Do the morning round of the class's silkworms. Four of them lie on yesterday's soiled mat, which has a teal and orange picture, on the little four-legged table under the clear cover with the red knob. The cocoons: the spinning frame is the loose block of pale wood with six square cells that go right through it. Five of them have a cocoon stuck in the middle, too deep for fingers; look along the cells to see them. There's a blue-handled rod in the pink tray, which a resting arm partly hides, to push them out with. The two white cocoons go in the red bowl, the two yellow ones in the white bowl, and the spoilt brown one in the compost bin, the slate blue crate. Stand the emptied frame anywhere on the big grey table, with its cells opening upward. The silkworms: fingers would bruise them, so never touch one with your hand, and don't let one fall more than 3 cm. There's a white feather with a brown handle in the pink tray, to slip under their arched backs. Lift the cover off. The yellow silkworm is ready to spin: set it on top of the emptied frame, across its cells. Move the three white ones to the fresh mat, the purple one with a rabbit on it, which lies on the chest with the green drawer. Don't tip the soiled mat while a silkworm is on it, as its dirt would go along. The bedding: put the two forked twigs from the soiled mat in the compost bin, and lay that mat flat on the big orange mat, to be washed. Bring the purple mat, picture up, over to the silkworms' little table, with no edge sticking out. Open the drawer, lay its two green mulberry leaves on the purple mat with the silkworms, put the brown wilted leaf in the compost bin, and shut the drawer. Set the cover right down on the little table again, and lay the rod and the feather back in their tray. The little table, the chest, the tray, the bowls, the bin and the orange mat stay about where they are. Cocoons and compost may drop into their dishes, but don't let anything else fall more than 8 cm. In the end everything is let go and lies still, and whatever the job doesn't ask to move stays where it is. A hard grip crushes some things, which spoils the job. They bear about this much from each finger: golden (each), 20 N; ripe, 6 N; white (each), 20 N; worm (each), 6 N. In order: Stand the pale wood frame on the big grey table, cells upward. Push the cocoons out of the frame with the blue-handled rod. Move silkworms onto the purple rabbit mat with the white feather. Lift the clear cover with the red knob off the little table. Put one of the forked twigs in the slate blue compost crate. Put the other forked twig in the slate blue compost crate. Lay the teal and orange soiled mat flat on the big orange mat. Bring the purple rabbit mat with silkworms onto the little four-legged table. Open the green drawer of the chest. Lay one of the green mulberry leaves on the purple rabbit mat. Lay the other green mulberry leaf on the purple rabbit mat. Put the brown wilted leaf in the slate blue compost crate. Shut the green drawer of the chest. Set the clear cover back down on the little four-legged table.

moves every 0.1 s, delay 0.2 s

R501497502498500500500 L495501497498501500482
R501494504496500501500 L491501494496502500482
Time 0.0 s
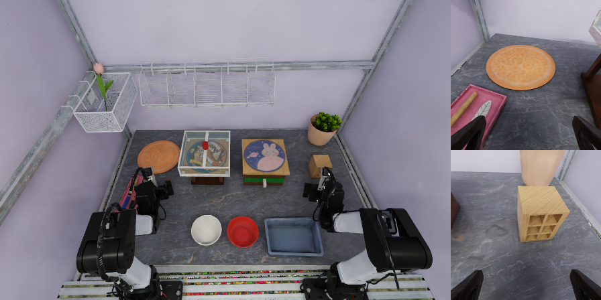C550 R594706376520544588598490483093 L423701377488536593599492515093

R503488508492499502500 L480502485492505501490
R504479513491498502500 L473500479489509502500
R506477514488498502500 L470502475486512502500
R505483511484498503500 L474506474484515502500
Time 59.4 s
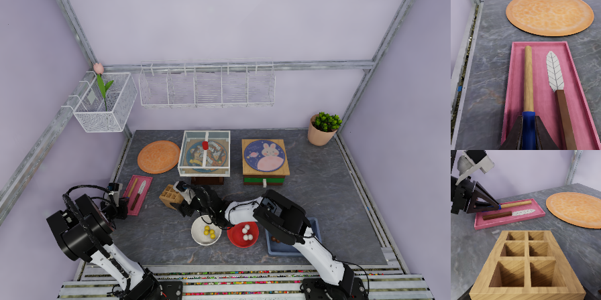C550 R444707360414528543545499589070 L388719365515556582599497484013

R501503501
R501503501
R501503501
R501503501
R501503500
R501503500
R501503500
R501503500
R501503500
R501503500
R501503500
R501503500
R501503500
R501503500
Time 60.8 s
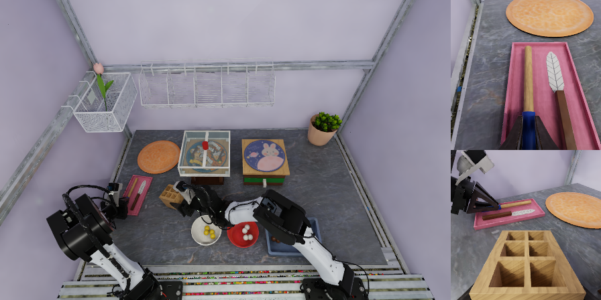C550 R444707360414528543545499589070 L388719365515556582599497484013

R501503500
R501503500499500499514 L500500500499500500515
R501502500 L500500500499500500515
R501502500 L500500500499500500513
R499496498500499502488
R497490498501498503488 L498498501
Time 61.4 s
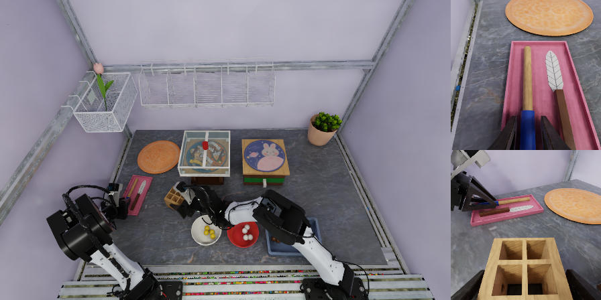C550 R445711361416532544546499589082 L389720365515556581599496484027

R497489498501498504493 L498498501
R497490499501499504500 L498498502
R497490499501499503500 L498498502
R498491499501499503500 L498498502
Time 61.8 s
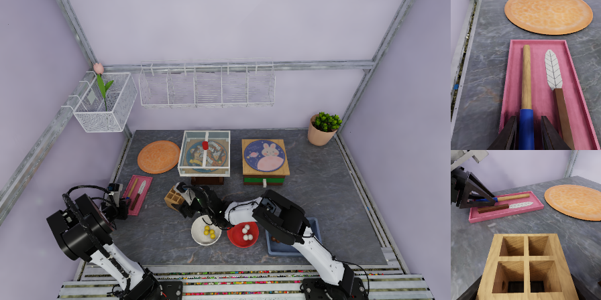C550 R445711361416532544546499589071 L389720365516556581599495484027

R499493499501499502517 L498498502
R499494499500499502517 L498498501
R499496499500499501510 L498498501
R500497500
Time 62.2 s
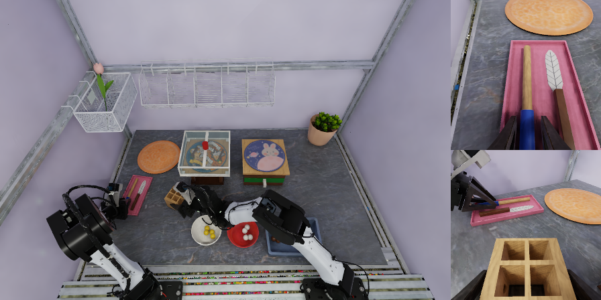C550 R444709361415529544546499589087 L389720365516556581599495484027

R500498500
R500498500
R500498500 L500493500
R500498500 L500486500
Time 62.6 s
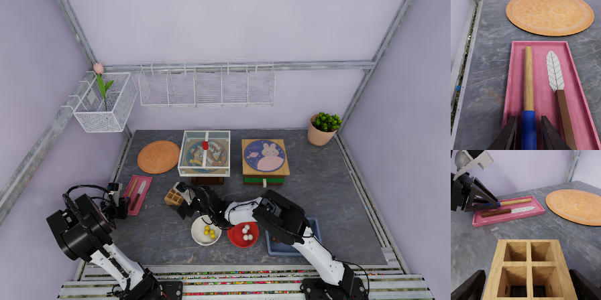C550 R444709360415529543545499589088 L388720365515556581599496485027

R502491499 L505479501
R504484498 L509473502499500501500
R509470496 L521481503497500501500
R512459495 L529491502494499500500
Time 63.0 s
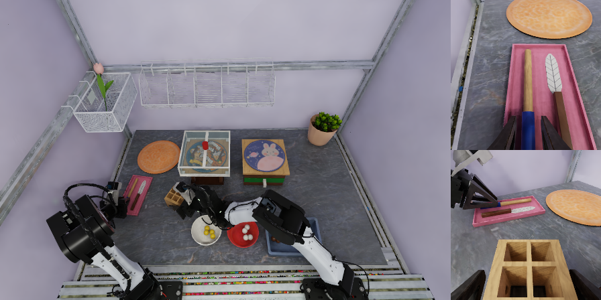C550 R444708360415529543545499589088 L389715366515556581599497484027

R515452494500502500500 L525503500493497499500
R516453493499504499500 L518513494493496498500
R517466494498505497500 L508515493494495497500
R520473496496508495500 L503514493496496498500
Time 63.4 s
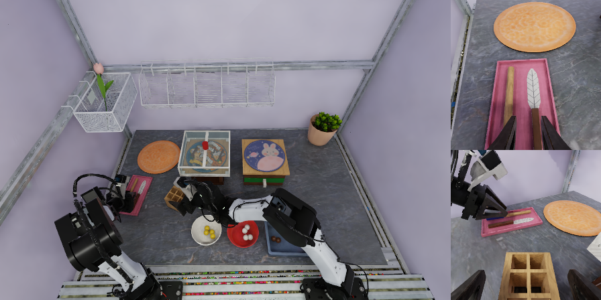C550 R447692359414526544545499589088 L398712368516560579598499481027

R522477496496510494500 L501513495498497498500
R525475495495511493500 L501515496499497498500
R519483495496508494500 L502514496499498498500
R522484503496509495500 L501514496
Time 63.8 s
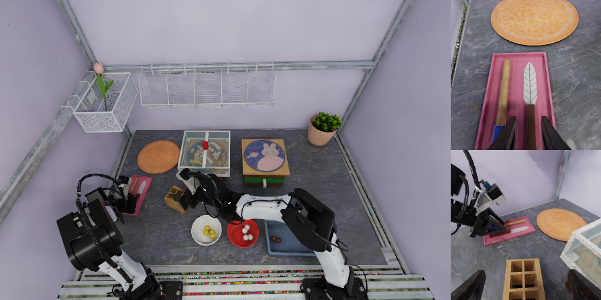C550 R453680358418527550551499586088 L398715367514562578599498484027

R526489510496509494500 L501513497
R528491514496510494500 L501514497
R531490522496509495500 L502512496
R535490531497510496500 L502508497
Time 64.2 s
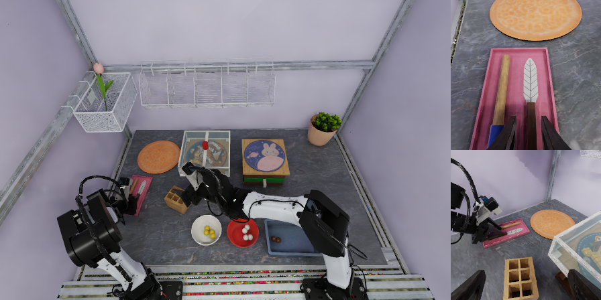C550 R457673358421530553556499583088 L398718367514562577599498484027

R537491537497510496500 L501505497
R526493527498507497500 L502506497
R523490525498505498462 L502506496
R523485526499504499462 L502506496
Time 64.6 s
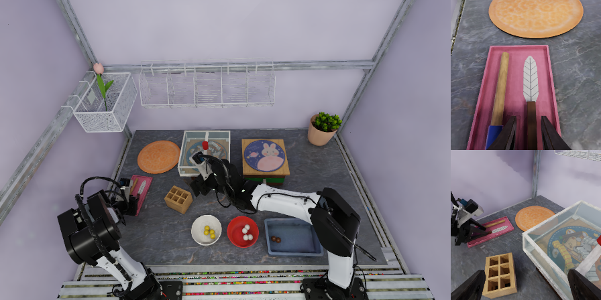C550 R468671369428534560564499577088 L398718367513562578599498484027

R526481531499505499480 L502506496
R523481526500504499500 L501504498
R522482527500504499500
R522484527500503499500
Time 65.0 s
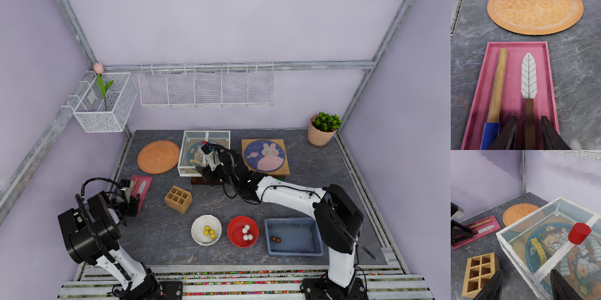C550 R475669378432536564569500573050 L398720366514562577599497485027

R522485529500503498500
R517490533500504498500
R510498532499503497500
R502506524498501497500
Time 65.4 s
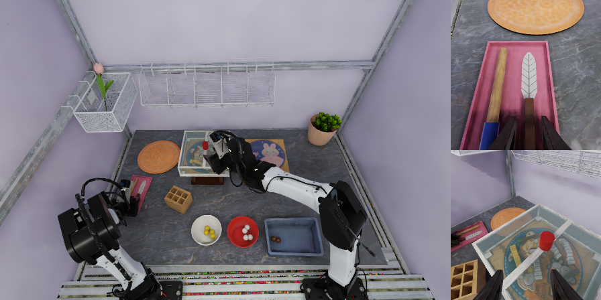C550 R482663387435534567572500570050 L398720366514562577599497485027

R494521519497500496500
R492527515496500495500
R489524514497500496500
R491519513498500496500
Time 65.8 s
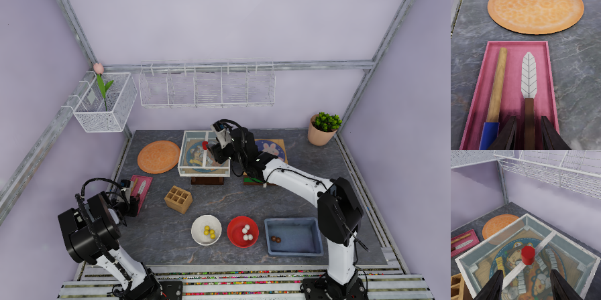C550 R482662394435534569573500569050 L398720366514562577599497485027

R492514512498500497500
R495512509499500497500
R495513508499500497500
R495516508498500497500
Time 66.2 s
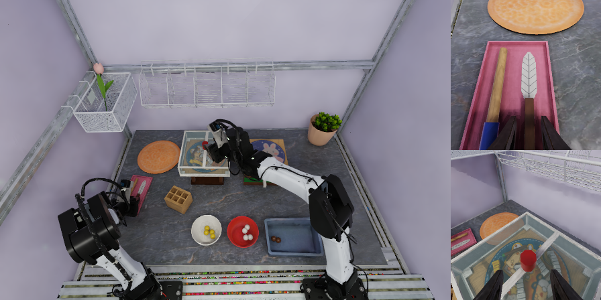C550 R479664397436534568573500569050 L398720366514562577599497485027

R493516510498500497500
R493517510498500497500
R495516507498500497500
R497515505498500497500
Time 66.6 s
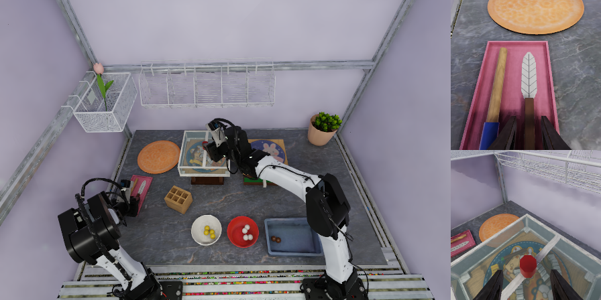C550 R478665398436534568573500569050 L398720366514562577599497485027

R498513504498500497500
R498512504498500497500
R498512504498500497500
R499513504498500497500
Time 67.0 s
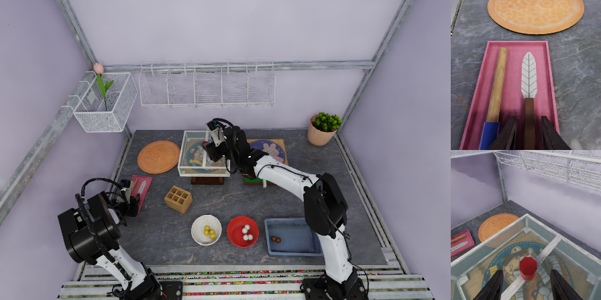C550 R477665399436535568573500569050 L398720366514562577599497485027

R499513503498500497500
R500510501
R501503501
R501498501
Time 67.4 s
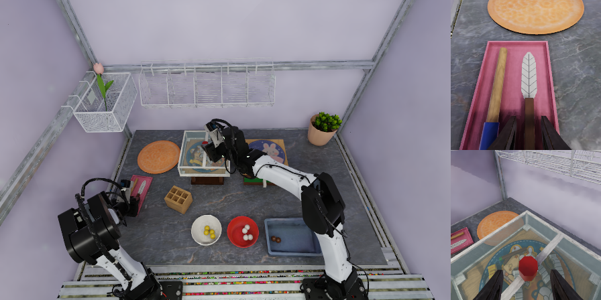C550 R477669399436538567572499569050 L398720366514562577599497485027

R501496501
R501496501
R501497501
R501497501
R501498501
R500498500
R500498500
R500498500
R500498500
R500498500
R500498500
hold
R500498500
R500498500
R500498500
R497502502 L500500500500500500473
R495506505 L500500500500500500473
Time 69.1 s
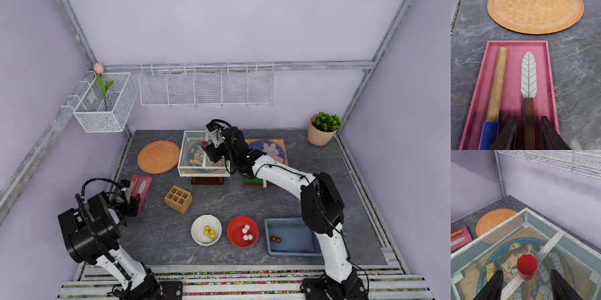C550 R477669399437538567573499569050 L398720366514562577599497485027

R493509507 L500500500500500500490
R492514508 L500500500500500500492
R493519507 L500499500500500500492
R494518506 L500500500500500500492
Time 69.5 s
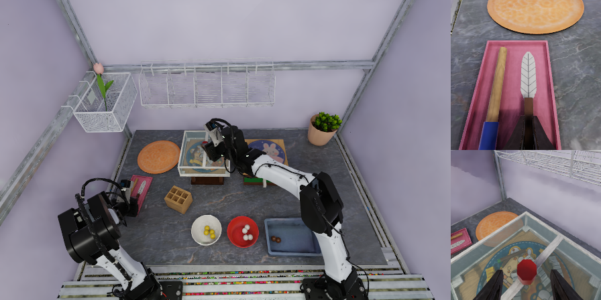C550 R476668401436536568573499569050 L398720366514562577599497485009

R494515506
R494512506
R494513506
R495513505
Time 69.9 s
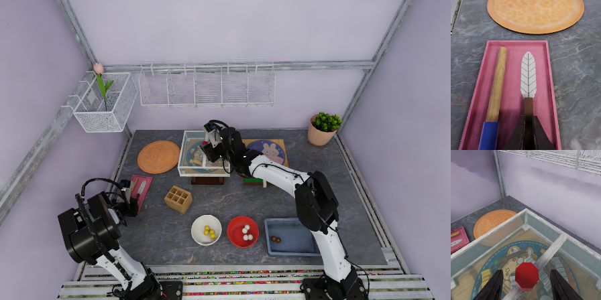C550 R475672402436537568573499569050 L398720366514562577599497485009

R496512503
R497510502
R498508502
R498508502
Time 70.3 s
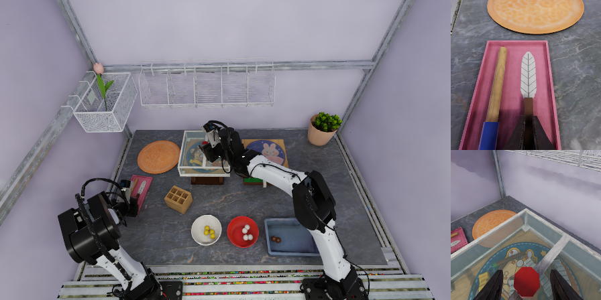C550 R474673403436537568573499569050 L398720366514562577599497485009

R498508501
R498508501
R499506500
R499503500
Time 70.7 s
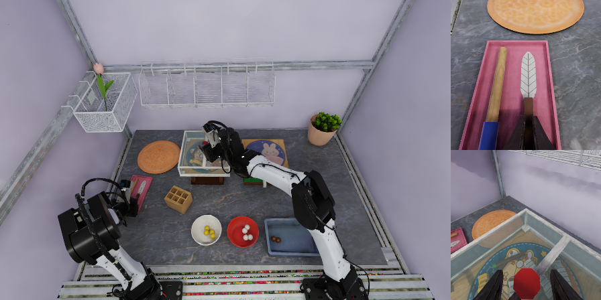C550 R473674404436537568573499569050 L398720366514562577599497485009

hold
hold
hold
R500499500500500501460
R500500500500500501460
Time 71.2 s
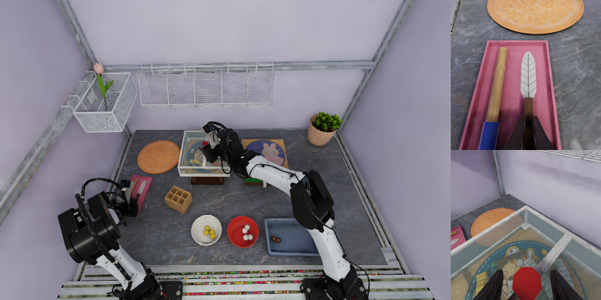C550 R473675404437538567573499569050 L398720366514562577599497485009

R500500500500500501478
R500500500500500500487
R500500500500500500487
R500500500500500500487
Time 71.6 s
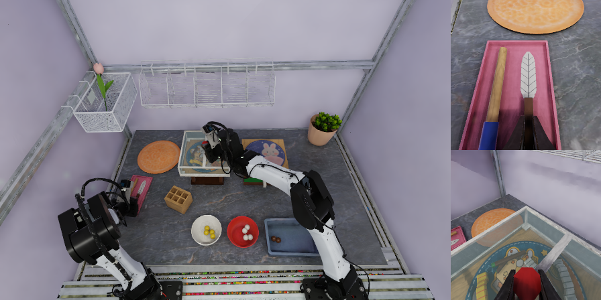C550 R473675404436537567572499569024 L398720366514562577599497485009

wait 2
R500496500501500501490
R500491500502500502490
R499485501503500503490
R499480501504500504490
R499475501505500505490
R498470502506500506490
R498463502507500507490
R498457502507500507490
R498449502507500507490
R498442502507500507490
R499431501507500506490
R500426500506500506490
R501425499505500505490
R503429498504500504490
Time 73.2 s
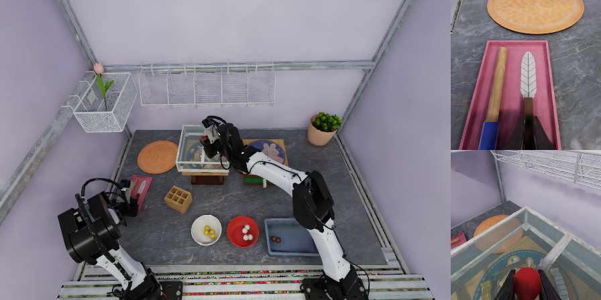C550 R472664405436534568573499569024 L398720366514562577599497485009

R509447497503500503490
R514465496
R528480496
R541475496
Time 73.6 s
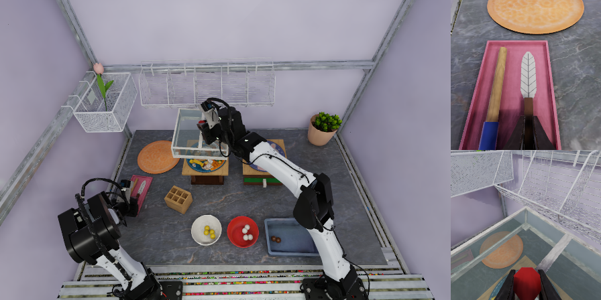C550 R473648405434530569572499569024 L398720366514562577599497485009

R540466494503500502490
R543449492506500505490
R543438489510499507490
R541440486510498507490
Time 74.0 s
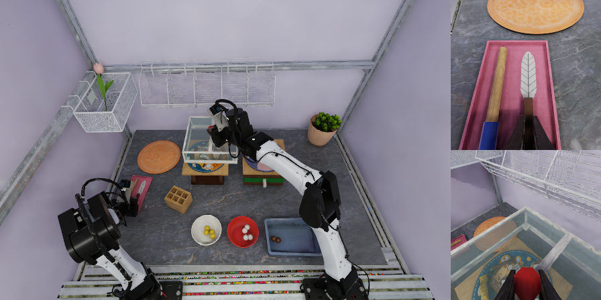C550 R484655407438539568574501567024 L398720366514562577599497485009

R542445488511497507490
R543451491511497507490
R543458490510497506490
R543461490510497506490
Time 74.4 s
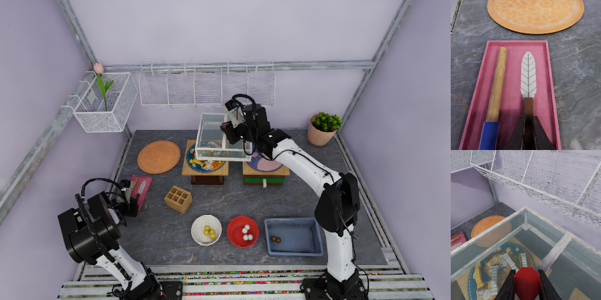C550 R498651406438539568574502567024 L398720366514562577599497485009

R542462489511497506490
R542461488512496506490
R528459489512496506490
R527459490513496505490
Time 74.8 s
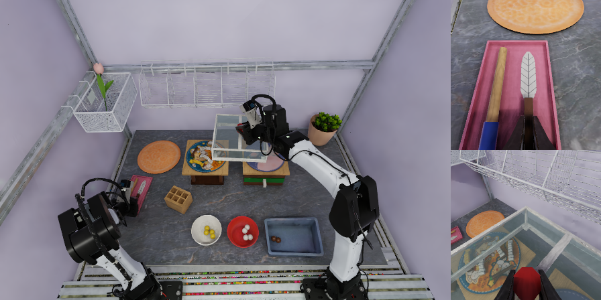C550 R513653405438540568575504566024 L398720366514562577599497485009

R529462489513496505490
R537467487511496505490
R529465489511496504490
R531464491512497504490
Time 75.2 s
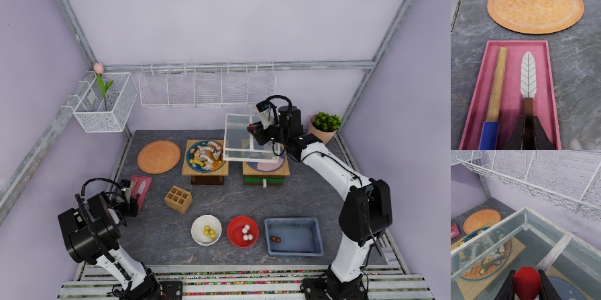C550 R523654405437538568575505566024 L398720366514562577599497485009

R530466489512496504490
R535470485511495503490
R525468487511495503490
R528468489511496502490
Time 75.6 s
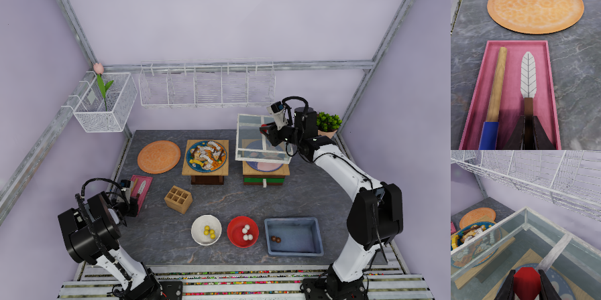C550 R535654405438537569575506565024 L398720366514562577599497485009

R528470487511495502490
R534474485511494502490
R526474487510495502490
R527474488511495502490
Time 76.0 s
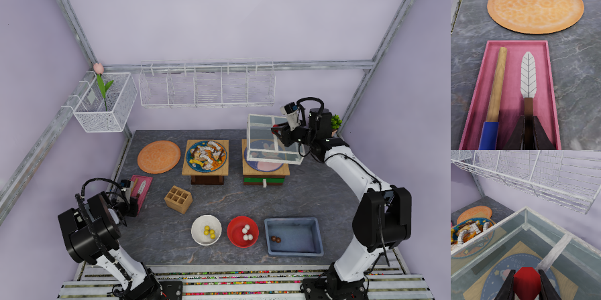C550 R547655405437536569576506565024 L398720366514562577599497485009

R526474487511494501490
R531477485510494501490
R523475486509495501490
R525477486509495501490
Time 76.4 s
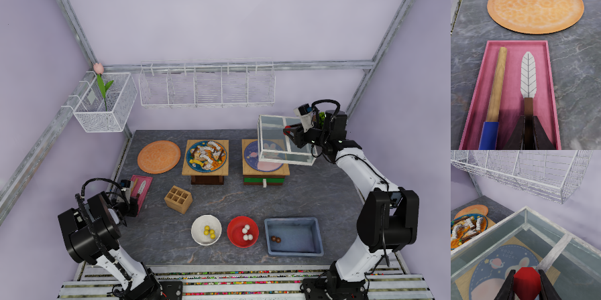C550 R558655405437534570576506565024 L398720366514562577599497485009

R525480484508494500490
R530483483507493500490
R522484485506494500490
R523486486505495500490
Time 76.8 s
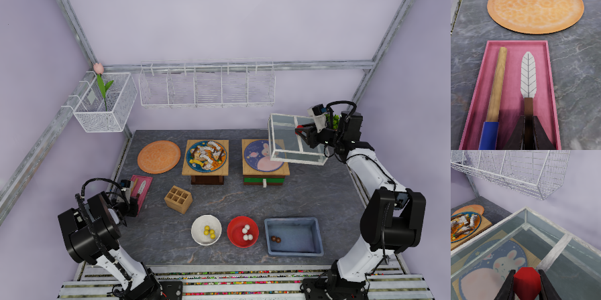C550 R570655404437532571576504565024 L398720366514562577599497485009

R523488487505494501490
R529490487505493501490
R522489490505494501490
R524491492504494500490
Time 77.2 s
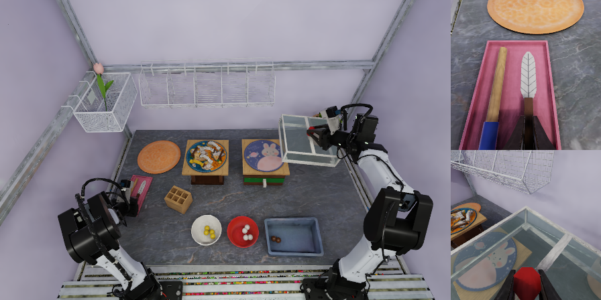C550 R581655402438531572576503565024 L398720366514562577599497485009

R524491492504493500490
R528491491504493501490
R530501490503494501490
R525510489502494501490
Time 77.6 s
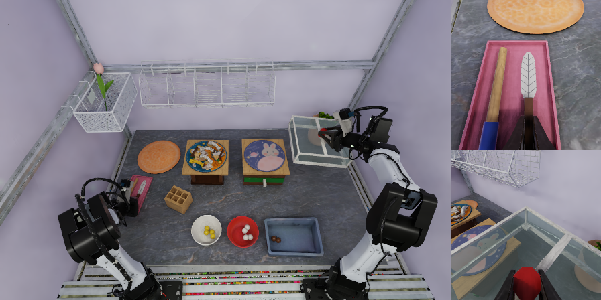C550 R592657403438530572576502565024 L398720366514562577599497485009

R509521490501493500490
R497528492501493500490
R490520492502493500490
R490525492502494501490
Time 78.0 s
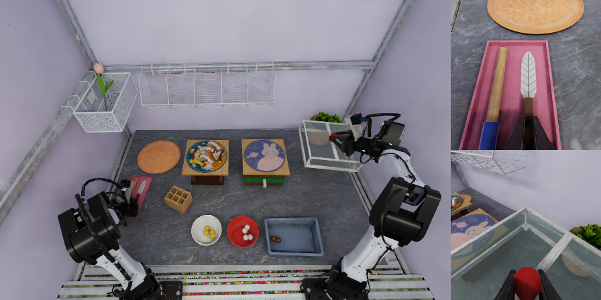C550 R602665402439533572577502564024 L398720366514562577599497485009

R491528494502494500490
R491522495503495500490
R491526495502495500490
R492529496502496499490
